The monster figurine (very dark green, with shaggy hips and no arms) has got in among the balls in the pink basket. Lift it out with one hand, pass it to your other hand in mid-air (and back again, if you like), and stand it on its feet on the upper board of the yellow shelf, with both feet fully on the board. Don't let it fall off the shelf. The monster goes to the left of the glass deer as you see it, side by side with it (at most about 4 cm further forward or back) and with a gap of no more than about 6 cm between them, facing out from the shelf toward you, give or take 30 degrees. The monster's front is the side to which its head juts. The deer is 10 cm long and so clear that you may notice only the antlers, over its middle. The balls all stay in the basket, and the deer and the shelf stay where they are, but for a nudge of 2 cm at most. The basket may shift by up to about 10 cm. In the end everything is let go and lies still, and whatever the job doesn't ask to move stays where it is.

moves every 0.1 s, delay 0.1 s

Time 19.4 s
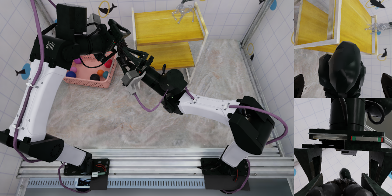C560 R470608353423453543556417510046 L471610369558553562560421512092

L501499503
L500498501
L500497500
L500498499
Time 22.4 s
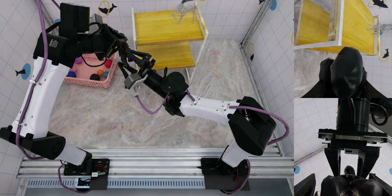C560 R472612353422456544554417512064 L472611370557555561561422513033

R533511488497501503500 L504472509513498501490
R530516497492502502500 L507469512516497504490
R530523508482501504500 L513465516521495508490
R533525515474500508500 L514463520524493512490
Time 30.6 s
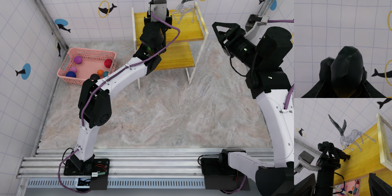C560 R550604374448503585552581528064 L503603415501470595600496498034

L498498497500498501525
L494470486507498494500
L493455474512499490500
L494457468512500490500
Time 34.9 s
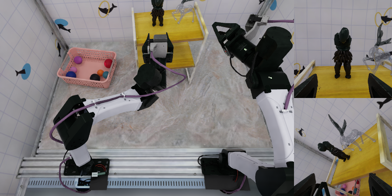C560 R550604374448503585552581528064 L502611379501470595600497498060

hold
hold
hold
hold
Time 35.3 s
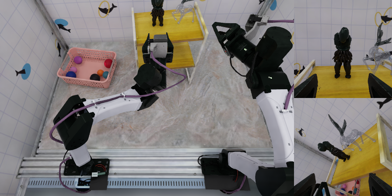C560 R550604374448503585552581528064 L502611379501470595600497498060

done
